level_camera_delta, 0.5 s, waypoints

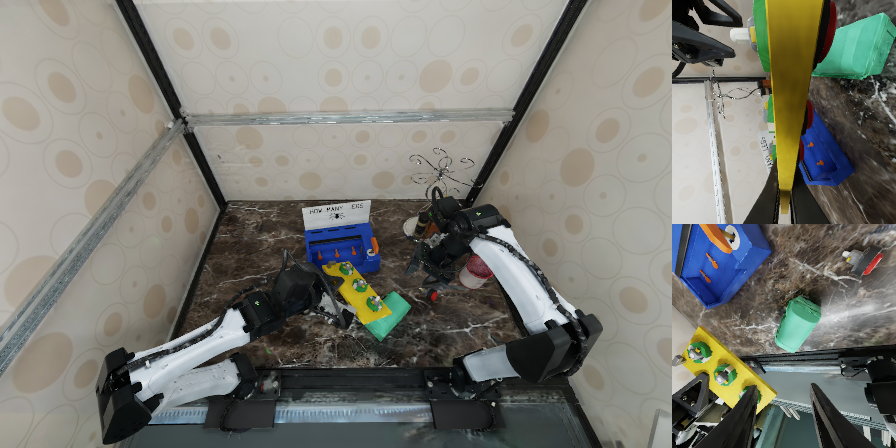R 209 630 349, -40 92 -3, 85 35 -40, 52. L 3 646 343, 68 48 56, -35 88 -33, 8. Camera 883, -1 76 65, 100 1 0

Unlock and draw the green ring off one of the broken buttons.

R441485480502505513502 L512496491513516511492
